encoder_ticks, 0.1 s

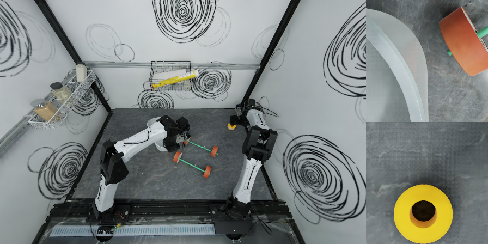R joints -19 133 116 -49 -7 -17, 531 -458 88, 42 0 -91, 0 -100 0, 82. L joints -48 123 116 -80 -10 16, 303 6 144, 16 8 -98, -89 -43 -18, 3. Camera -57 -54 802, 64 -1 -77, -1 -100 1
1833,3565,3370,1493,1966,1856,82,1497,3453,3367,1133,1936,2235,3

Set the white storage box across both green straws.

1833,3565,3370,1493,1966,1856,82,1429,3382,3321,1200,1957,2407,0
